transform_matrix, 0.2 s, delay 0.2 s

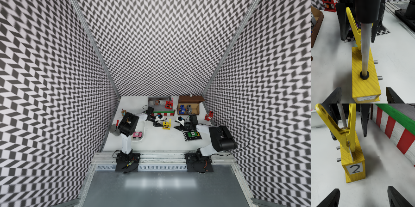R 284 -134 72, 27 84 -46, 95 -32 -2, 63. L 297 -4 77, -20 -89 -40, -98 21 1, 60. Camera -112 59 896, 63 1 -77, 0 -100 -1
right matrix: 0.161 0.948 0.275 0.284 0.434 -0.318 0.843 -0.134 0.887 -0.016 -0.462 0.072; gripper: 0.063
left matrix: -0.077 -0.977 -0.197 0.297 -0.394 0.211 -0.894 -0.004 0.916 0.008 -0.402 0.077; gripper: 0.060

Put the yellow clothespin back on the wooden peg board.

right matrix: 0.091 0.976 0.195 0.241 0.417 -0.216 0.883 -0.153 0.904 0.001 -0.427 0.088; gripper: 0.044
left matrix: -0.127 -0.981 -0.149 0.304 -0.624 0.196 -0.756 0.016 0.771 -0.003 -0.637 0.139
